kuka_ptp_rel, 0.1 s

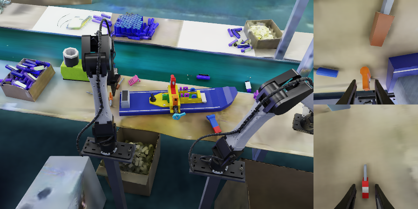R joints -62 115 73 -34 -21 -52, 245 -555 15, 43 -4 -90, -13 -99 -2, 34. L joints 15 111 76 -70 0 13, 274 294 36, -27 -6 -96, 4 -100 5, 33. Camera -579 -89 970, 66 12 -74, 19 -98 0

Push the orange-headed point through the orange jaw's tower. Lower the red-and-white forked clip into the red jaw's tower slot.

R: PTP_REL {A1 0.03, A2 -0.10, A3 0.00, A4 -0.07, A5 0.00, A6 0.03}
R: GRIP(34.6)
L: PTP_REL {A1 0.15, A2 0.05, A3 0.02, A4 0.10, A5 0.07, A6 -0.21}
L: GRIP(33.5)
